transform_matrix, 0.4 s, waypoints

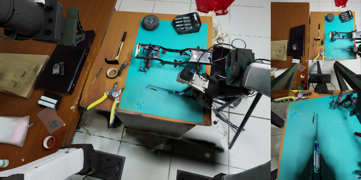R 293 -82 13, 4 68 -73, 99 -12 -5, 14. L 271 238 301, 46 2 -89, 2 -100 -1, 92. Camera 62 -2 559, 36 17 -92, 21 -97 -10
right matrix: 0.128 0.991 0.045 0.293 0.722 -0.124 0.680 -0.082 0.680 -0.055 -0.732 0.013; gripper: 0.014
left matrix: 0.888 0.023 0.459 0.271 0.016 -1.000 0.018 0.238 0.459 -0.009 -0.888 0.301; gripper: 0.092

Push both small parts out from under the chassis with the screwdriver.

right matrix: 0.032 0.998 0.047 0.292 0.756 -0.055 0.652 -0.081 0.654 0.014 -0.756 0.015; gripper: 0.000
left matrix: 0.888 0.023 0.459 0.271 0.016 -1.000 0.018 0.238 0.459 -0.008 -0.888 0.301
